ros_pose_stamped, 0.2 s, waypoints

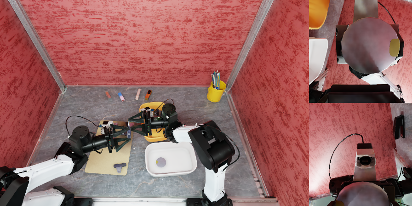R 308 39 199, -7 100 -4, -29 -6 -96, 50. L 250 57 208, 36 -93 -9, 29 2 96, 58. Camera -128 -62 888, 63 0 -77, 0 -100 0
right_pose: {position: {x: 0.3081, y: 0.0392, z: 0.1994}, orientation: {x: -0.717, y: 0.081, z: 0.125, w: 0.681}}
right_gripper: {position: 0.0501}
left_pose: {position: {x: 0.2498, y: 0.0569, z: 0.2077}, orientation: {x: 0.700, y: 0.236, z: 0.031, w: 0.673}}
left_gripper: {position: 0.0581}

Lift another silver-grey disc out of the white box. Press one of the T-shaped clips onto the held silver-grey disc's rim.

right_pose: {position: {x: 0.3105, y: 0.0396, z: 0.2073}, orientation: {x: -0.712, y: 0.067, z: 0.112, w: 0.690}}
right_gripper: {position: 0.0434}
left_pose: {position: {x: 0.2531, y: 0.0565, z: 0.2208}, orientation: {x: 0.690, y: 0.222, z: 0.044, w: 0.688}}
left_gripper: {position: 0.0174}
